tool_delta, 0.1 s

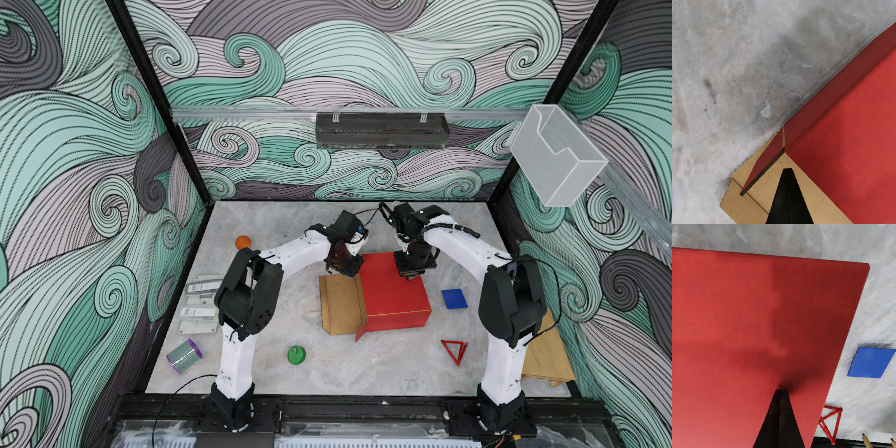R 213 766 457, 0 100 1, 99 0 16, 0. L 44 800 507, 26 92 29, 80 -3 -60, 0. Camera 884, 0 76 65, 100 0 0

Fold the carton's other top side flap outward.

R497501503500499500500 L492492503504495497500
